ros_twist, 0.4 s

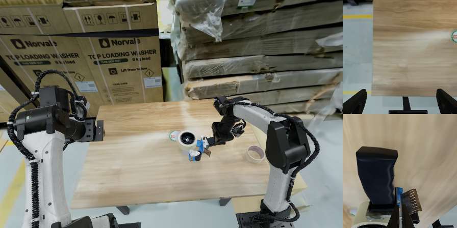R 341 -176 81, -9 20 -98, -98 -17 6, 4. L 273 340 311, 47 -1 -88, -1 -100 1, 94. Camera -93 71 813, 65 -4 -76, -8 -100 -1

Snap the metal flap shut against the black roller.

right_twist: {linear: {x: -0.034, y: 0.015, z: -0.068}, angular: {x: 0.00, y: 0.00, z: 0.01}}
right_gripper: {position: 0.000}
left_twist: {linear: {x: 0.000, y: 0.000, z: 0.000}, angular: {x: 0.00, y: 0.00, z: 0.00}}
left_gripper: {position: 0.094}
